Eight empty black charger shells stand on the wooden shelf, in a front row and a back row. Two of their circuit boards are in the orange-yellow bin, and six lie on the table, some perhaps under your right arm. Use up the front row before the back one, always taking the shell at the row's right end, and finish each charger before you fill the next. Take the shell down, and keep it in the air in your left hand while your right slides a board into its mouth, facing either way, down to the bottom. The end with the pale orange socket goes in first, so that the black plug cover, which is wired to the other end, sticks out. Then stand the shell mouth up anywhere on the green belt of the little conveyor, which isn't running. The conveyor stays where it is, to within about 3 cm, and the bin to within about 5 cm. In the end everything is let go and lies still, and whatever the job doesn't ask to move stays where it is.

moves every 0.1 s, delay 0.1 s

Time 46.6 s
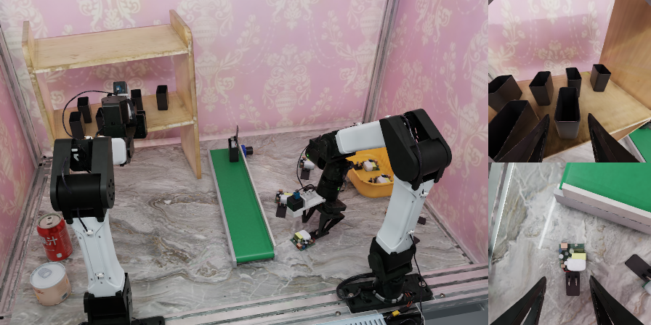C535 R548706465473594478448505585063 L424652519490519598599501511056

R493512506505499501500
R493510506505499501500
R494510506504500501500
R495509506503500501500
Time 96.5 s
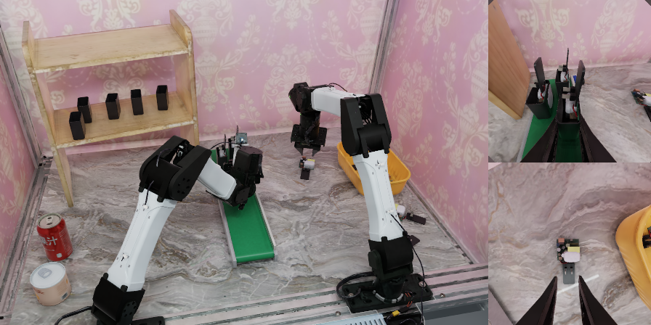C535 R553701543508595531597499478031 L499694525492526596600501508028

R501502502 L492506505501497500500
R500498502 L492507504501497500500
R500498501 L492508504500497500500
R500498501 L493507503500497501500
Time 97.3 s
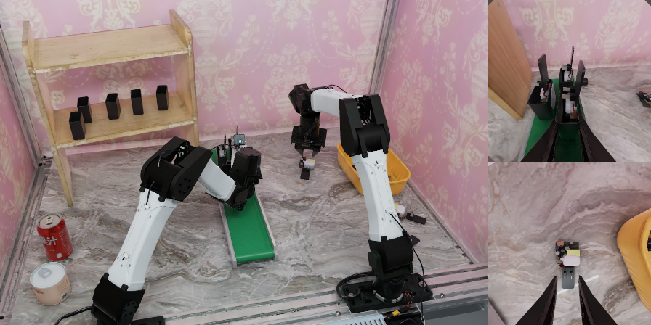C535 R553701544508594532598499478031 L497696526489525596599501511028

hold
hold
hold
R500500499500500500533 L500501500499500500519
R500500499500500500533 L500501500499500500519
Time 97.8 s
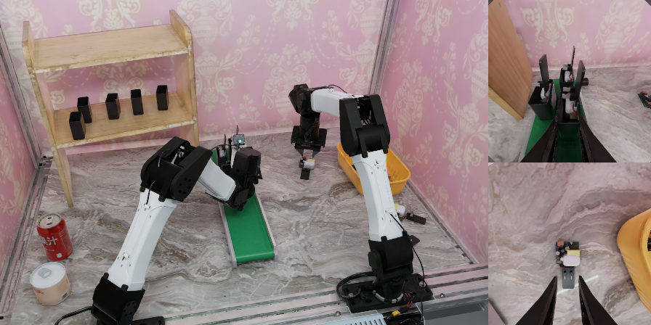C535 R553701544508594532598499478046 L497696527489525596599501511034

R500500499500500500517 L501501500499500500512
L500503499
L501503498
L501503498
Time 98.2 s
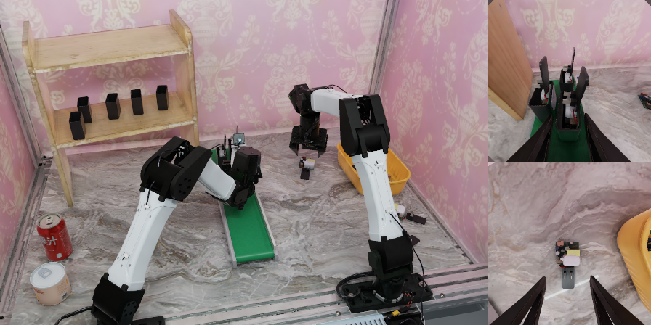C535 R553701544508594532598499478064 L497695527489525596599501512045

R500507500 L501502499
R501515501
R501520502 L502489490
R501522502 L503478481
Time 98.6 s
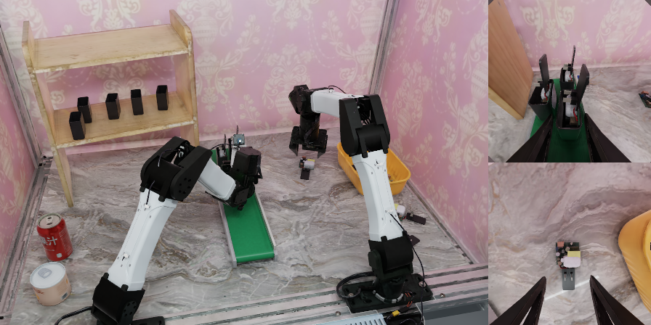C535 R553703544508594532598499478064 L497696527488526596599501512045

R501521503 L498467474
R501522503 L494453470503500499500
R502521502 L484450473505499498500
R502520501 L473457477505498498500
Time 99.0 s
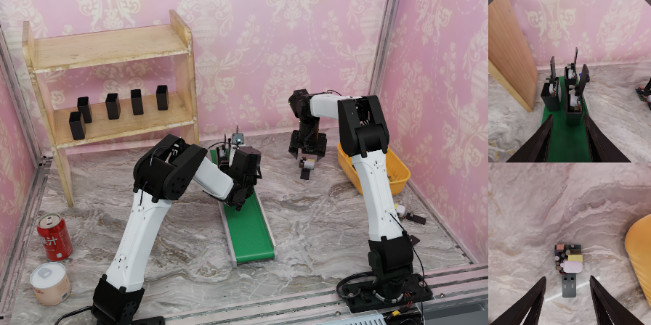C535 R553706545508594533598500478064 L495688519488526596599502512045

R502518500 L465469481503498500500
R502518500 L461475484
R502518500 L458474487503499499500
R502519500 L460471487504501499500
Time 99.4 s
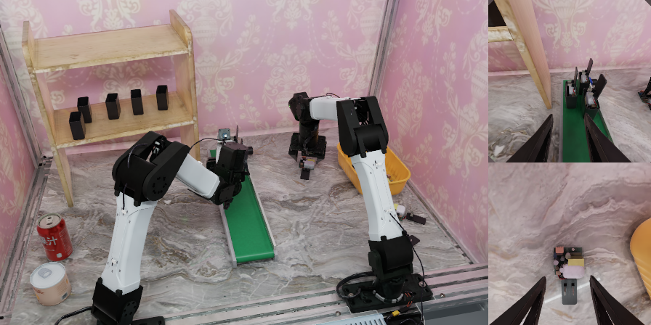C535 R553709546508594533598500478064 L481683513483527595599503517045

R502517499 L464470487505502499500
R501514498 L465470487505503499500
R501512498 L466472487504503500500
R501511498 L465473486504503500500
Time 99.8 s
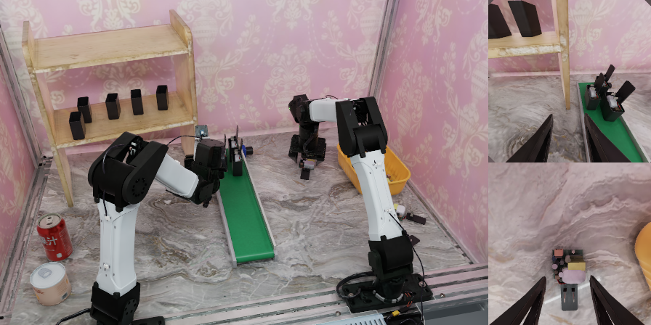C535 R553710546508594534597500478064 L469678509481526595598502519045

R502511497 L466473486504503500500
R502511497 L466475485504504500500
R501510497 L466477485503504501500
R501506498 L467479485503504501500
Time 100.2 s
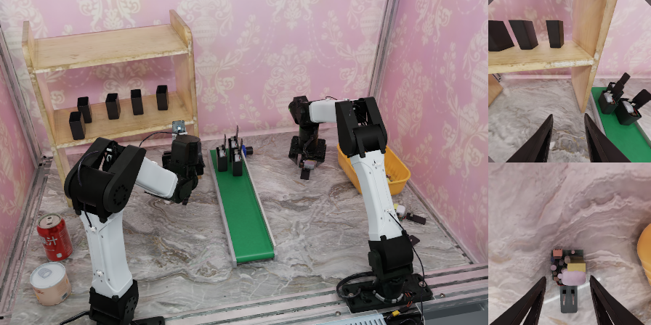C535 R553713546508594532598499478064 L455672505480523595598500521045

R500502499 L468480485502504502500
L468482484501505502500
L468483484501505502500
L468484483501505502500
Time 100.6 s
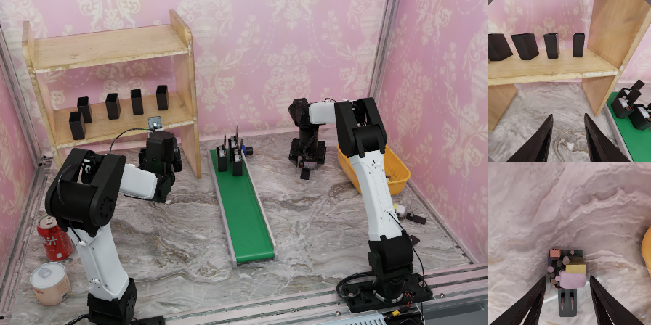C535 R553713545508594532598499478064 L440666501477521595597499524045

L470485484501505502500
L471486484500505502500
L471486484500506502500
L471486484500506502500
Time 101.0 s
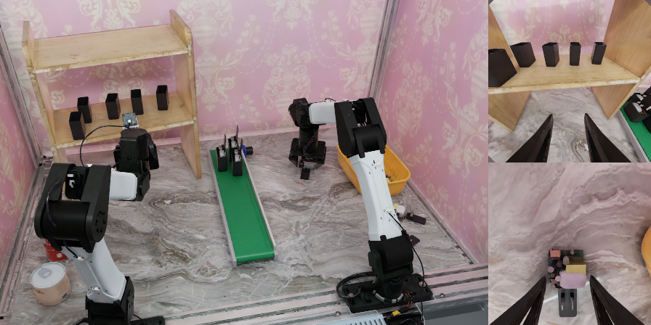C535 R553713545508594532598499478064 L428661497475520595597499526045

L472487484500506502500
L474488484500506502500
L474487484500507502500
L474485485501507503500
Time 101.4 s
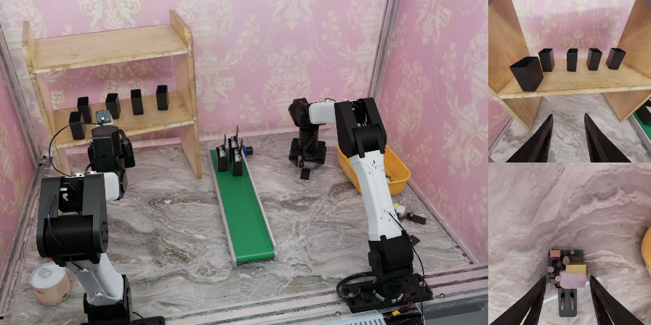C535 R553713545508594532598499478064 L414658492473521594596498528045

L475483486502507503500
L478480488503507503500
L483476491504507503500
L486474493504508503500
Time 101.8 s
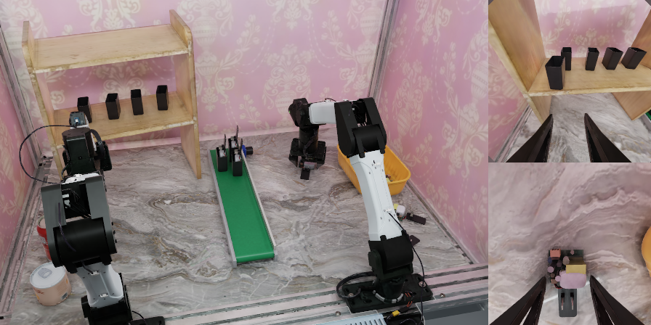C535 R553713545508594532598499478064 L402657488472523593596498529045

L491475497504508504500
L493478500504507504500
L497482504503507504500
L498487507502506503500
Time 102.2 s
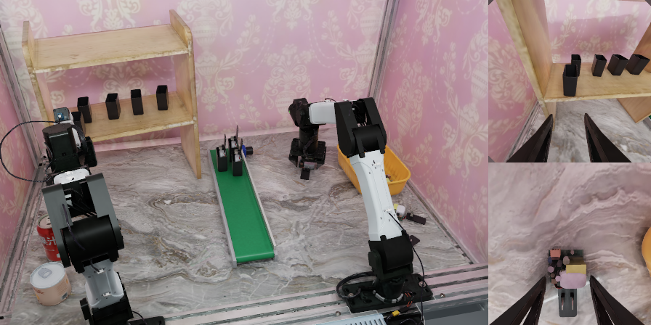C535 R553713545508595532598499478064 L396653487473521594596498528045

L499489508502506503500
L501489508502505503500
L503489506503505503500
L503488506503504504500
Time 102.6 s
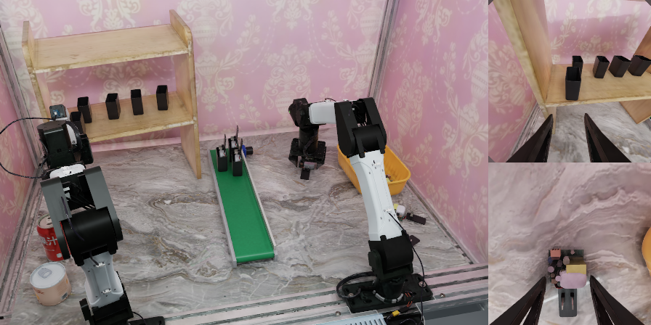C535 R553713545508595532598499478064 L394653489475522594596497526045

L503488507503504504500
L502487509503504504500
L502486510504504504500
L504486507504504504500
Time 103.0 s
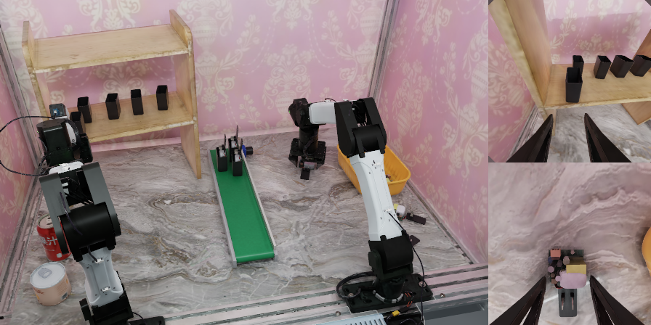C535 R553713545508595532598499478064 L393654491475523594597497526045

L505486505504504504500
L506485503504504504500
L506484503505503504500
L506485502504503504500
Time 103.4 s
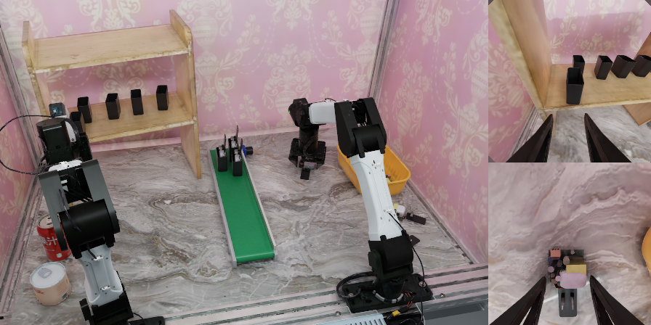C535 R553713545508595532598499478064 L393654492475523594597497526045

L505486502504503504500
L504487501504503504500
L504488501504503503500
L503491500503502502500
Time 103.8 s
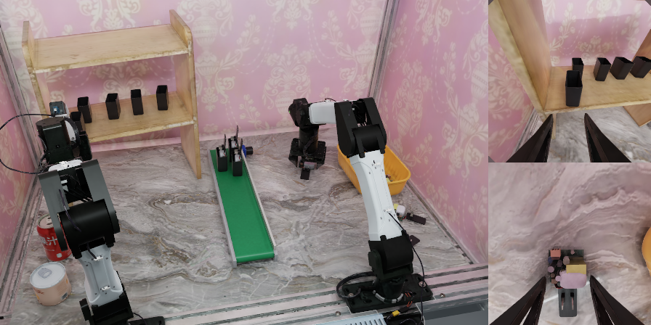C535 R553713545508595532598499478064 L394652492477520595597499524045

L502493500
L501495499
L501496499
L501498499
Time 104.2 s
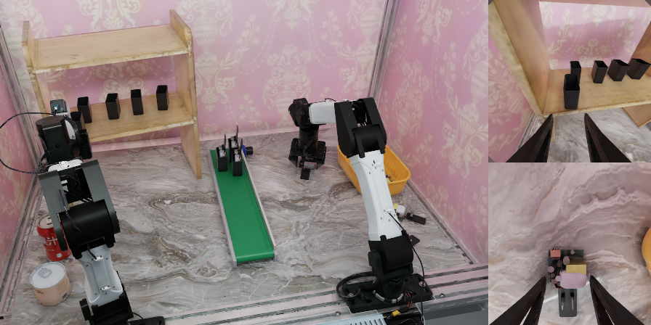C535 R553713545508595532598499478064 L394650492477518596597500523045

hold
hold
hold
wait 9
R500500500500500501494 L499503508499499500511
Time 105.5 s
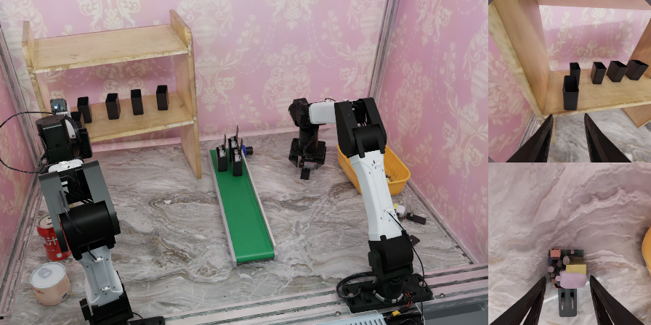C535 R553713545508595532598499478064 L394650492477518596597500523045

R500500500500500501494 L499505516499499500511
R500499500500500500488 L498505521499499500506
R500499501501500500488 L494506521
R499498501501500500488 L493504517
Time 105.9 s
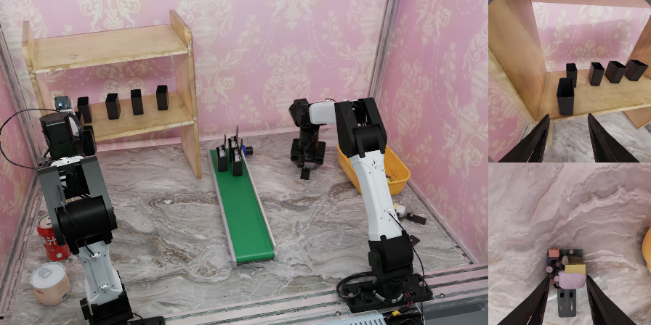C535 R554714545508595531598499478049 L395651498479519596598500522056

R500499501501500500488 L493502515
R500498501501500500494 L494501513
R499499501501500500494 L494502512
R499499501501500500494 L494502511
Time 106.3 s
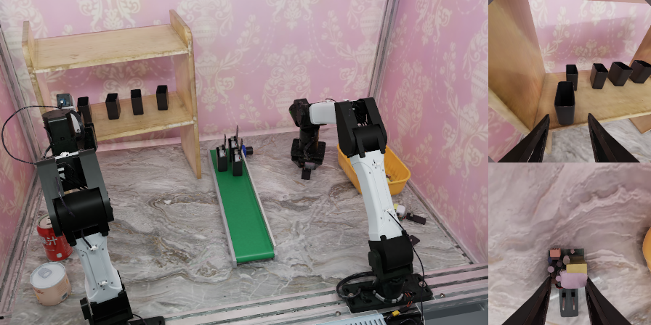C535 R554714545508595531598499478048 L395651501478519596598500522056

R499499502501500500504 L494503512
R499499502 L494503512
R499499502 L494504512
R500489501 L495503508
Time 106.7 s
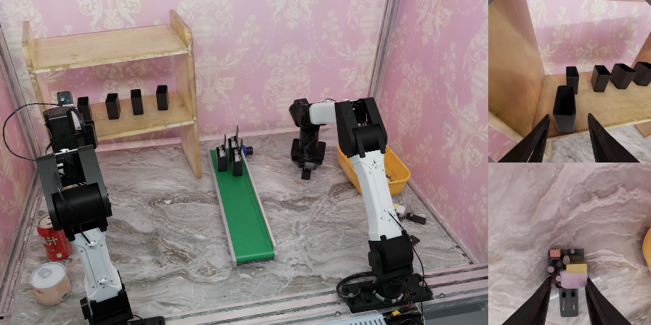C535 R554714545508595531598499478049 L394651504478519596598501522056

R500482502 L495503506
R500476501 L496503504
R499478503 L496503504
R499478503 L496504503
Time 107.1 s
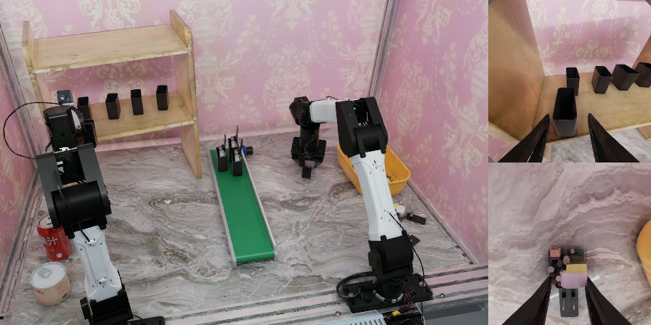C535 R554710545508595531598499478048 L394650504478518596598501522056

R500481502 L496504503
R500483501 L497504503
R500483501 L498502502
R500483501
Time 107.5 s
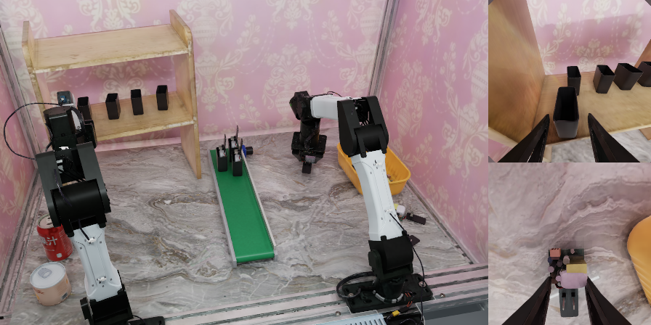C535 R554707545508595531598499478049 L393652505477519595597501523056

R500482502
R499482502
R499485502
R500489502
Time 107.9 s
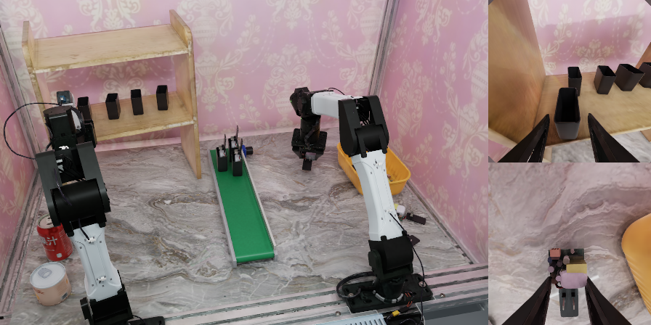C535 R554704545508595531598499478049 L393651505477519596597500523056

R500492502
R500493502
R499492503
R499492503
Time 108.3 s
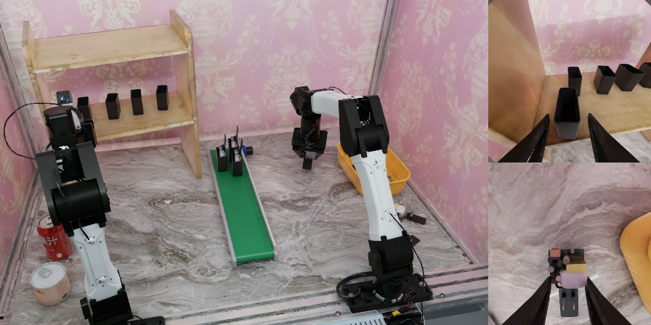C535 R554703545508595531598499478049 L393651505477519596597500523056

R499493503
R500497501
hold
hold
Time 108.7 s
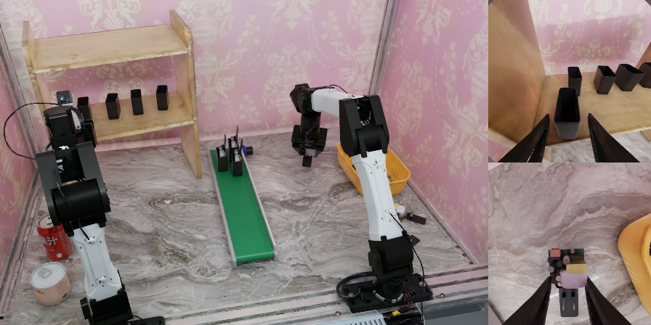C535 R553702546507594532598500478049 L393651505477519596597500523056

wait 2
R494496489498496500500 L500500500500500500494
R487492477496491501500 L500500500500500500494
R482489467494487502500 L500500500500500500488
R476490460492484503500 L500500500500500500488
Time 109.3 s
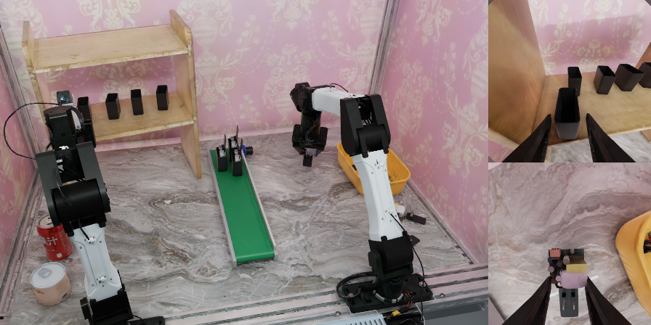C535 R552698542506595531598500482049 L393651505477519596597500523047

R473494458491482503500 L500500500500500500488
R474498457490482503500 L500500500500500500488
R475500456489482503500 L500500500500500500488
R476499456489482503500 L500500500500500500488
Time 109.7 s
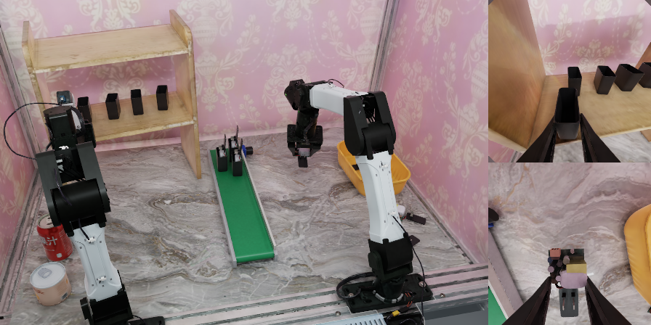C535 R545693531499596527600501498049 L393651505477519596597500523028

R476497456490482503500 L500500500500500500488
R476497455490482503500 L500500500500500500494
R476497454489483503500 L500501500500500500494
R476497455489483503500 L500501499500500500494
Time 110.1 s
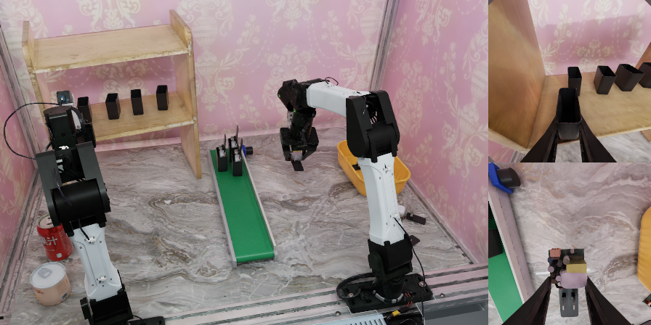C535 R537688518492598520599504516049 L393651505477519596597500523028

R477498454488483502500 L503495488500500500504
R478499453488482502500 L505489476
R479498453488482502500 L510490463501502502500
R479498452488483502500 L513492454502505505500
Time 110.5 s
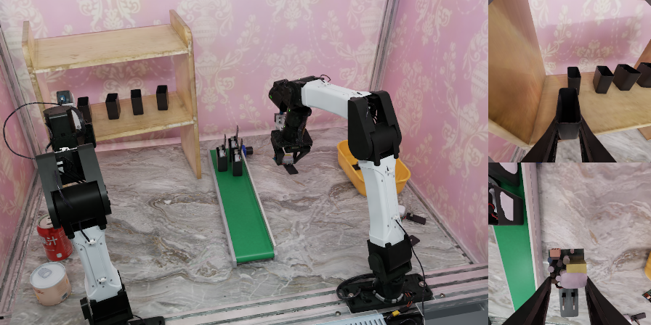C535 R530684507488599512595507531049 L395648499477517596597501523028

R479497453488483502500 L520503458502510509500
R479497452488483502500 L528511466502514513500
R479497452488483502500 L539515480503518516500
R479495453488483502500 L544513488505519519500
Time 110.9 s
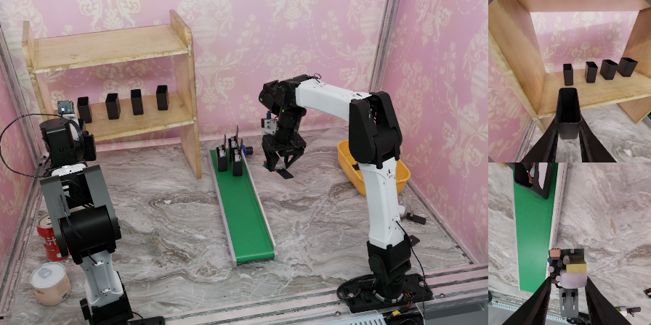C535 R525681497486599505589510544049 L401652490484515598599507515028

R479494454488483503500 L546509494507519520500
R479492455488483503500 L548507496508520521500
R480490458489484503500 L547505496509519521500
R480490460490485503500 L546505496510519522500
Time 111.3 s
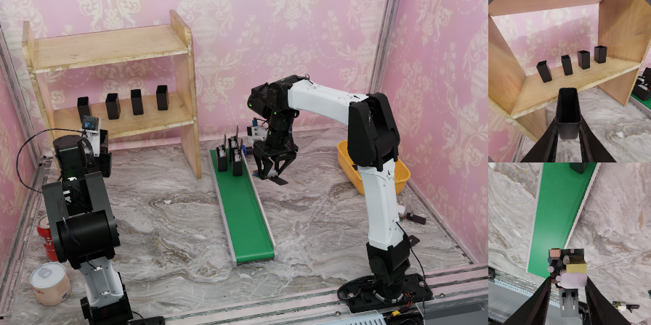C535 R518679485485599495581515557049 L414657489500511599597523497028

R482492464491487503500 L547508496509518521500
R484495468491489502500 L546511496509518521500
R485497475492492502500 L545514496508518521500
R484499481493495501500 L544515496508518520500
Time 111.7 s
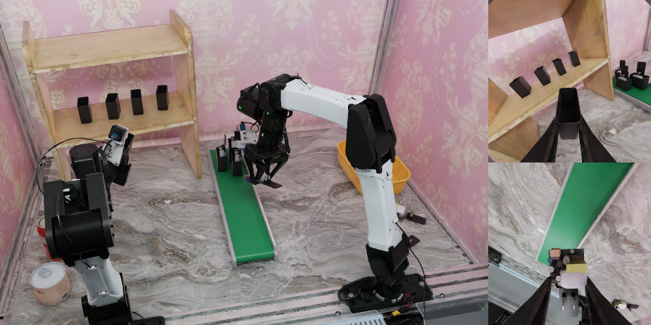C535 R513675477483598490574519565048 L428660490517505598590540482028

R484504486494497501500 L544515495508518520500
R485509489494498500500 L545516494508518520500
R487514492493499498500 L544516494508517520500
R487516495493500498500 L544517494508517520500
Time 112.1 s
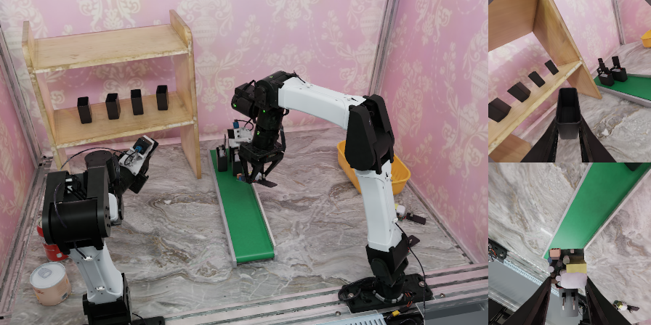C535 R510673475482598490571520567048 L442665490534504594577556470028

R487517497493501498500 L544518493507517520500
R488517496493501498500 L543519493507517520500
R487516497493501498500 L543520493507517520500
R487516497493500498500 L542520494507517519500
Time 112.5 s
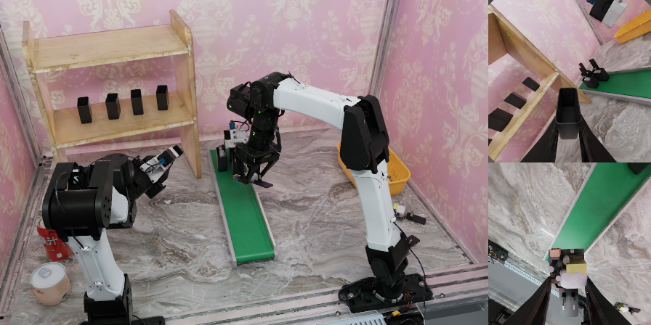C535 R507674476482598490572520567048 L456670490548507587560570461028

R490516496493500498500 L542518494507518519500
R494516494493500498500 L542515496508518519500
R495515493493500498500 L540513496508517518500
R496515492493500498500 L539517496507516518500
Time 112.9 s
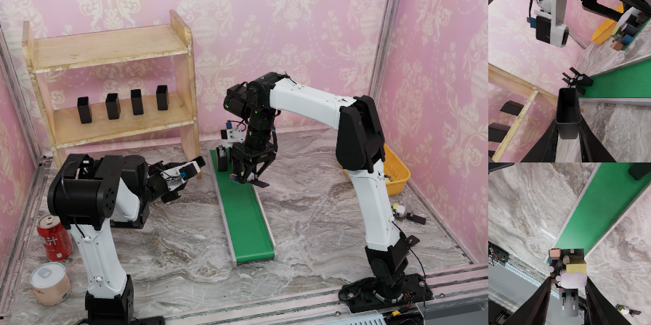C535 R506674477482598490571520567048 L471675489563511577537583458028

R496514493493500498500 L533519495504514516500
R496514493493500498500 L529519495503513514500
R496513493494500498500 L523517495502511512500
R498510495495500498500 L520516495502510511500
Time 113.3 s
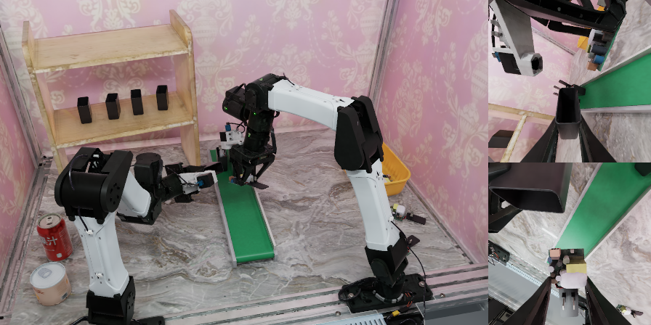C535 R505677476483598486572522566048 L480679489569516571522588459028

R500504496 L516515495501509509500
R501501498 L514513495500508508500
L512512495499507507500
L511511494499507506500
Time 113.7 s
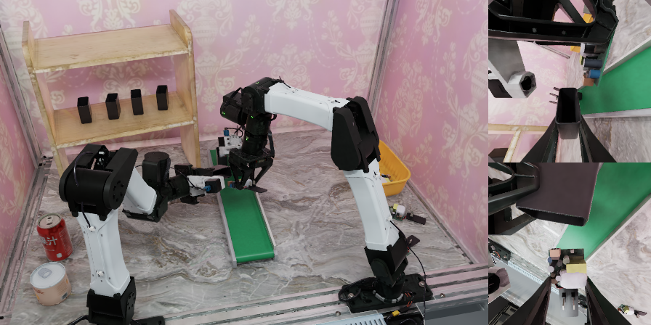C535 R505678475483597483572523565048 L484681490572519567513591460028

L510512494499506505500
L510513494499506505500
L510512494498505504500
L510510495498504503500
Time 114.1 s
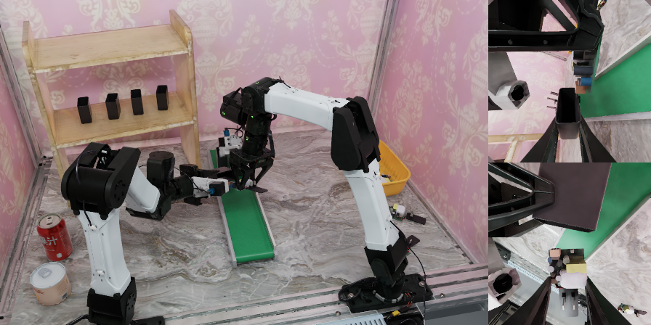C535 R505678475484597483572523565048 L487682489573522564508591460028

L507508496498503502500
L504508497498502502500
L501508498
L500507498
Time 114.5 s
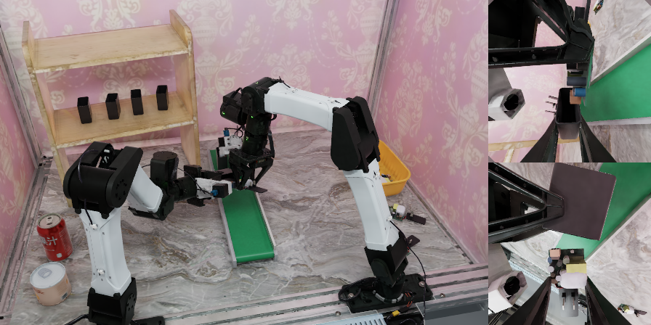C535 R505678475483597483572523565048 L488683489574522563507591460028

L500507497
L500506497
L500506498
L500505498
L500503498
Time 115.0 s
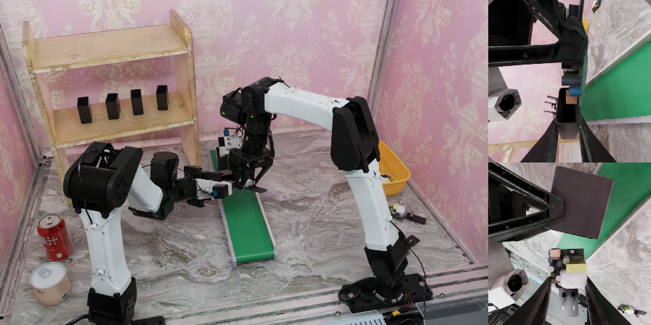C535 R505678475483597483572523565048 L488684489574524563506591459028

L500501498
L500501499
L500500499
hold
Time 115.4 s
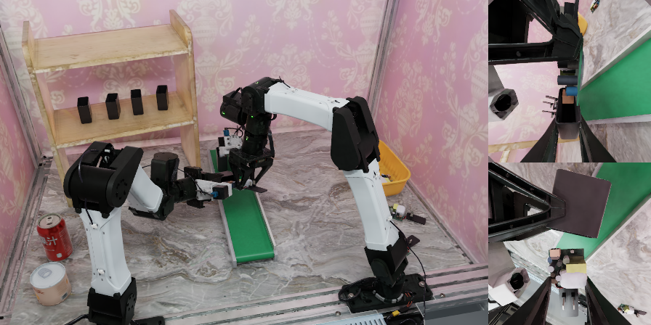C535 R504678475483597483572523565048 L488684488574524562505591458028

R499501503
R497501505
R495502507
R495503506499499499500
R496503505
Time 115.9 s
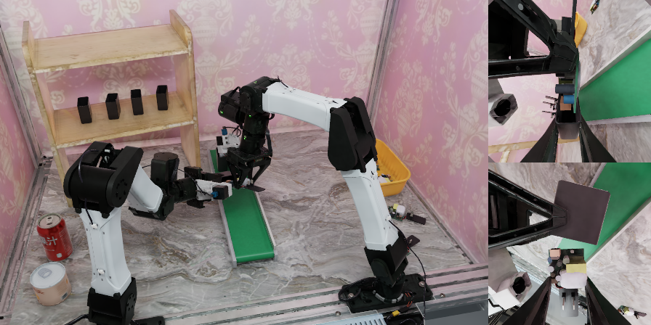C535 R502678477483597484572523566048 L489684488575524562505591458028

R497503505
R498503505
R499503505
R502503505
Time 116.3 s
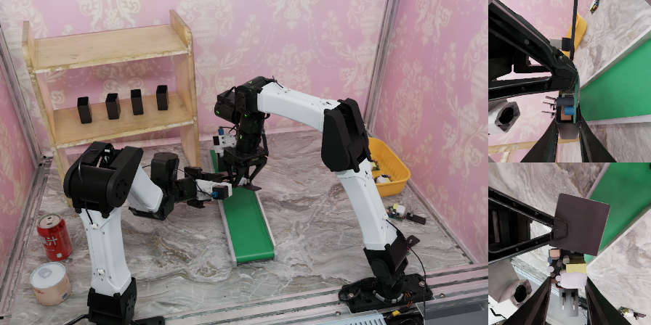C535 R501679478484597483572523565048 L489684488575524562505591458028

R505503505
R507502506
R507502505
R503504505
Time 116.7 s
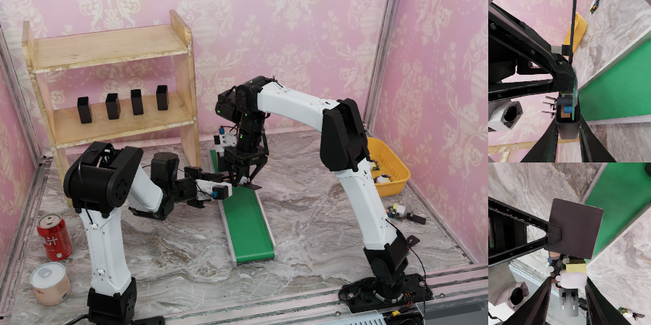C535 R502679480484597483572523565048 L489684488575524562505591458028

R500505505
R499505504
R498506505500501499500
R498505505501503499500
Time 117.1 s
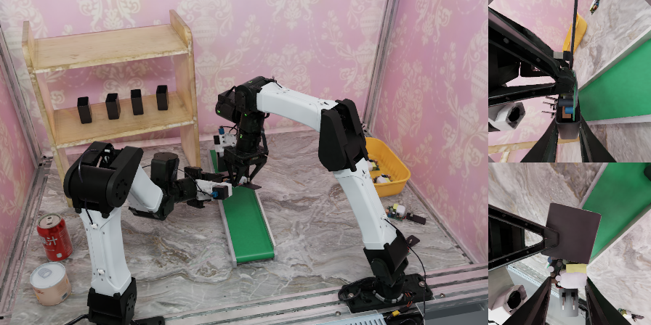C535 R501681481484597483572524565048 L489684488575524562505591458028

R498505505501503499500
R496505505503506499500
R493506505505509498500
R494507505505510498500
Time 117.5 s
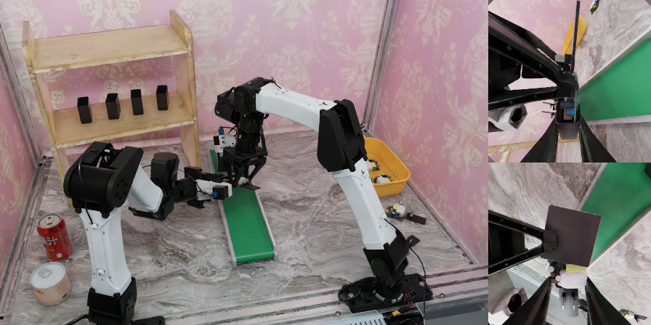C535 R500681481483597483575524562048 L489684488575524562505591458028

R494507506506511497500
R494507504506512497500
R494505504506512497500
R494505504505511497500
